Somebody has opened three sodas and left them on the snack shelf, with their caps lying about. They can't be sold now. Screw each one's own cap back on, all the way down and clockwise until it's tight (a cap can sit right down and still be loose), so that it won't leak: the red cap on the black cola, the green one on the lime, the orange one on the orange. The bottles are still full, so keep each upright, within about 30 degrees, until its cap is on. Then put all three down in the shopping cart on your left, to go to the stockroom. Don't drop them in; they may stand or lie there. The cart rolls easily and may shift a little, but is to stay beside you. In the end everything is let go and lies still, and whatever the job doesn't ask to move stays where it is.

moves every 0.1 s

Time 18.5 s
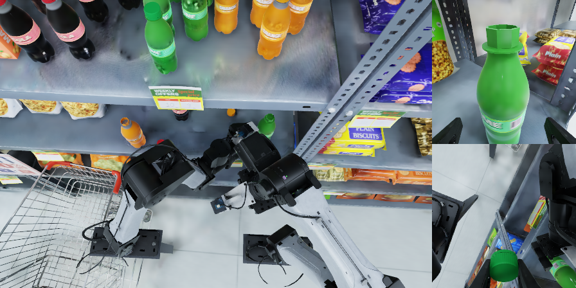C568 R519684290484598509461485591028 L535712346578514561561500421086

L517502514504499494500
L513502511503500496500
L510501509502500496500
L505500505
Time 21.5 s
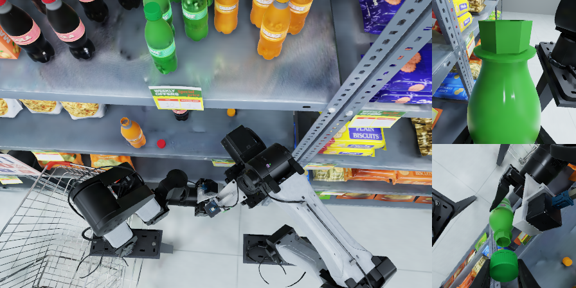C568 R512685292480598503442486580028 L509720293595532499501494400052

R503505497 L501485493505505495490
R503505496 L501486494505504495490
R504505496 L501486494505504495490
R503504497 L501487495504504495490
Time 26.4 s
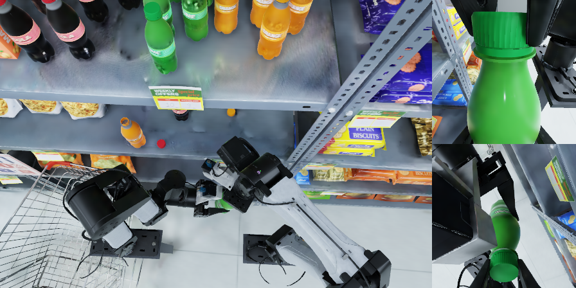C568 R511697292482598502560509580028 L509718292596529497497498400053

R500501500486571500490 L501497499
R500501500486571500490 L501497499
R501501501486572500490 L501497500
R501501502486573500490 L501497501
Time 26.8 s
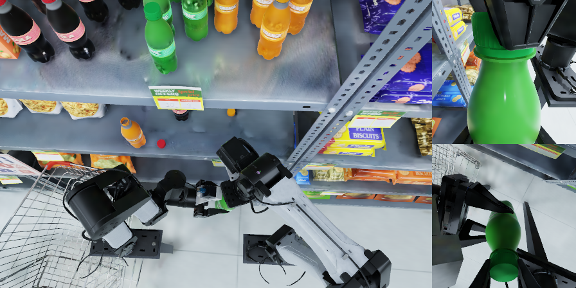C568 R511696291482598500593517534028 L509717291596528495496498400053

R500502503486574500490 L501497502
R500500500500500500490 L501497509502495500490
R500500500500500500490 L501497515504492500490
R500500500501494500490 L501497514504492500490
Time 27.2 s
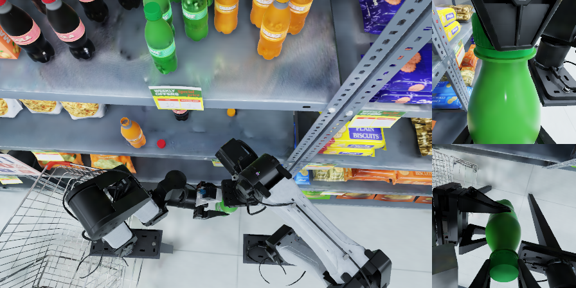C568 R511696290482598498598518513028 L509717289596528492492497400053

R500500498 L501498508501495500490
R500500497 L501498506501497500490
R500501496 L500498505
R500501495 L500499504
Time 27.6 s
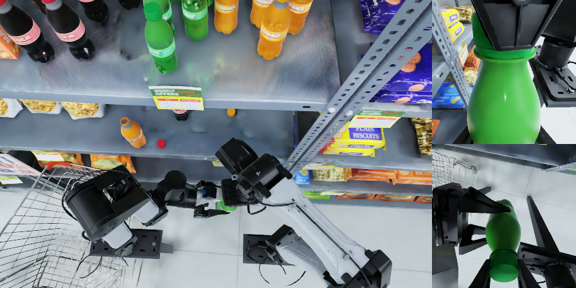C568 R511696290483599500597517514028 L509717290596528494494499400053

R499502495497501501490 L500499503
R500502494496501500490 L500499502
R500502494496501500490 L500499502
R500502494496501500490
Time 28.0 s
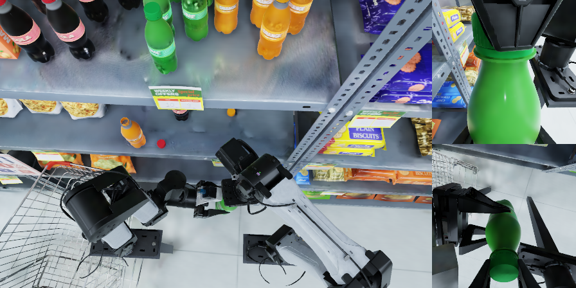C568 R511696290483598500597517515028 L509717290596528495495499400053

R500502494496501500490
R500502494496501500490
R500502494496501500515
R500502494496501500516
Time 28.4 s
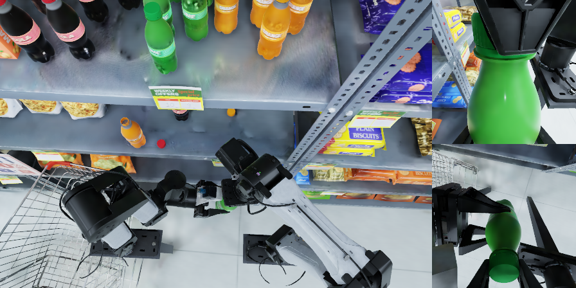C568 R511696290483599499598517514036 L510715293596526498498501400052

R500502493496501500512
R499501497 L496515488496504504490
R498500499 L493527480493506508490
L493527480493506509490
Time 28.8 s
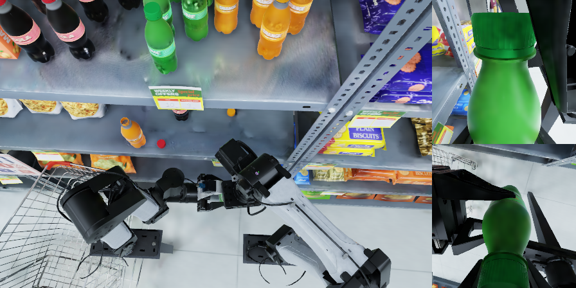C568 R511697288483598496598517513043 L510712296597522502502503400052

R501490501502499501500 L487538479489506515490
R504481501503498502500 L484546480487506521490
R502476507506497503500 L475547484486504524490
R497473515510496506500 L468542488486503525490
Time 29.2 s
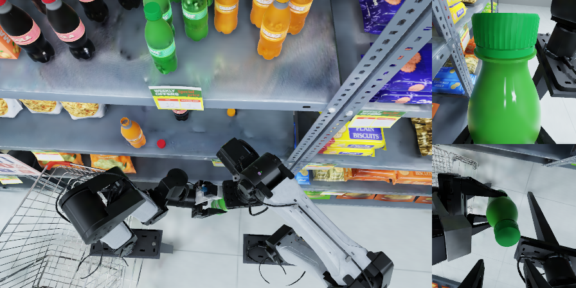C568 R511693288482598497597518514043 L505723292592540496499492400052

R493484523511496506500 L457531495487499523490
R491494528512496505500 L449527499487496523490
R488504534513496505500 L440524499485494522490
R484512540514495505500 L435523495484493522490
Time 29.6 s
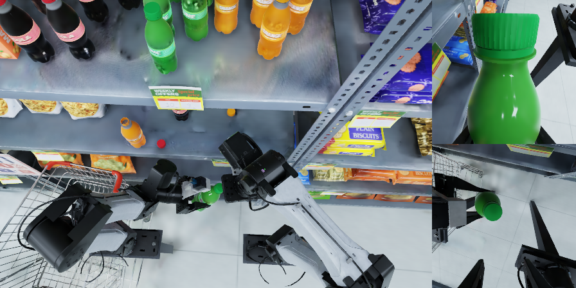C568 R510692294478597504596521518043 L490729298582557504513487402052

R484521545514495504500 L430520490482491522490
R482525549515495503500 L427516485482489522490
R482526555516495503511 L423512485481486522490
R483526559517495503511 L419510485481484523490
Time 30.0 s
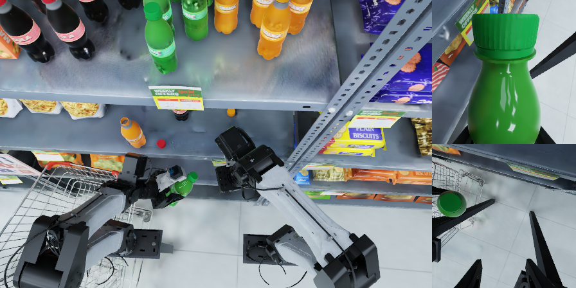C568 R506702304477597509595521522050 L467731304567573516538485409052

R485522563518495503507 L416508483480482522490
R487517565518495503500 L416506480480482521490
R489511566519495503500 L417506476480483519490
R492508566519496503500 L419508474480484517490
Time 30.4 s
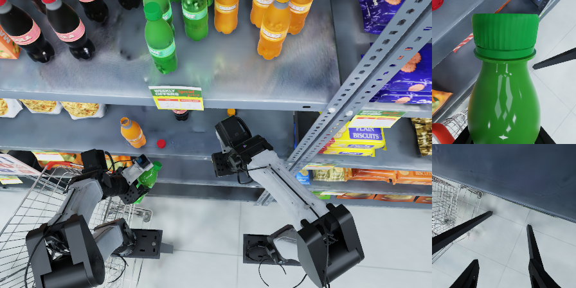C568 R504711319475595517594520526053 L436733309541587526568490427052

R494503564520496503500 L420512471479486514490
R495500563520496503500 L422514470480487512490
R496496560520496503500 L425520466482489510490
R497494559520496502500 L427524465484490508490
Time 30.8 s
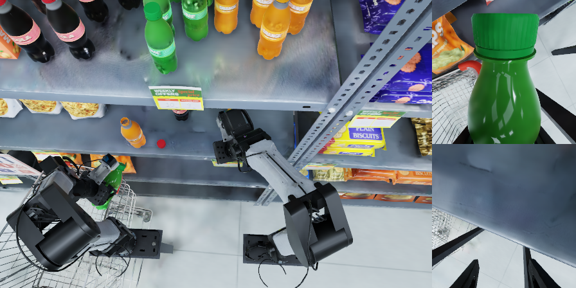C568 R504716331474593525594519530053 L410737307522595523582494444052

R498491557520497502500 L433533461485491506490
R499489557520497502500 L437539459486492504490
R501489554519497501500 L445547455488493502490
R501488553519497501500 L451552453489494501490
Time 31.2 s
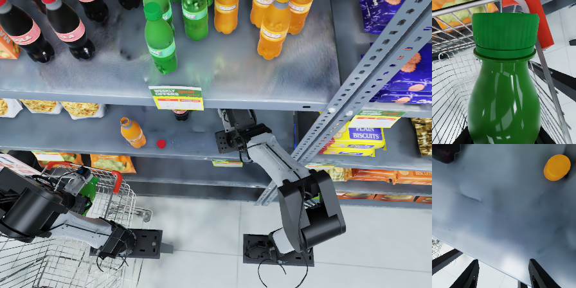C568 R506718343472589535593515534053 L383752295510598515592497460052

R502487551518497501500 L458557452491495500490
R502487550518497501500 L463559451492496500490
R503486550518497501500 L469562451494497500490
R502486548518497501500 L473564450494497499490
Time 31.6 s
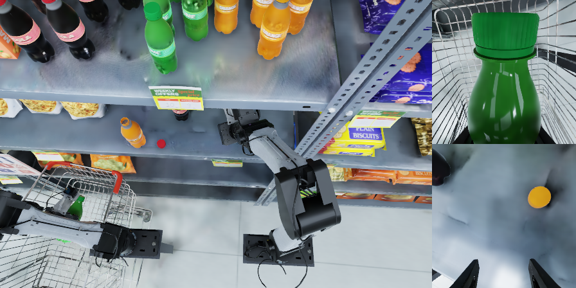C568 R508719352472586542592512536053 L368769283504599511595500469052

R502486547517497501500 L480566451495497499490
R502486546517497501500 L485568452496498498490
R502487545517497501500 L493567455497498498490
R502488544517497501500 L499567458498498497490
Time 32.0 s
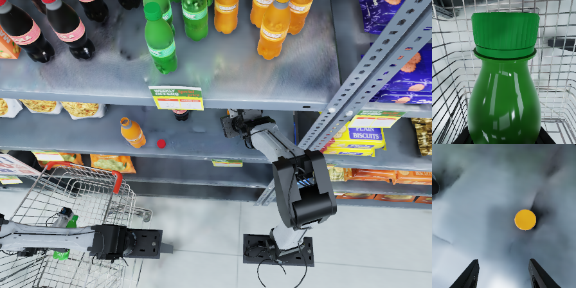C568 R510720361472582550592508539053 L354794267496600509597506477052

R502489542516496501500 L506563465498498497490
R502489541516496501500 L511561471499498496490
R501490537516497500500 L519553482500499494490
R501492533515497500500 L524546491500500492490
